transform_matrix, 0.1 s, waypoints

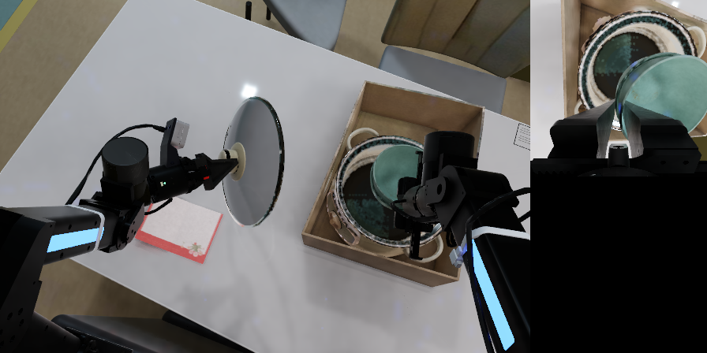R 406 -180 230, 20 3 -98, 97 16 21, 9. L 379 140 256, 66 -65 -36, 10 56 -82, 43. Camera 147 -7 919, 33 11 -94, 31 -95 0
right matrix: -0.160 0.966 0.204 0.406 0.987 0.157 0.030 -0.180 -0.003 0.206 -0.978 0.230; gripper: 0.009
left matrix: -0.741 0.102 0.664 0.379 -0.508 0.562 -0.653 0.140 -0.440 -0.821 -0.365 0.256; gripper: 0.043

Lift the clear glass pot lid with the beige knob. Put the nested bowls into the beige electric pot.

right matrix: -0.145 0.968 0.205 0.415 0.989 0.143 0.028 -0.183 -0.002 0.207 -0.978 0.232; gripper: 0.000
left matrix: -0.731 0.118 0.672 0.381 -0.508 0.564 -0.651 0.141 -0.456 -0.817 -0.353 0.259; gripper: 0.000
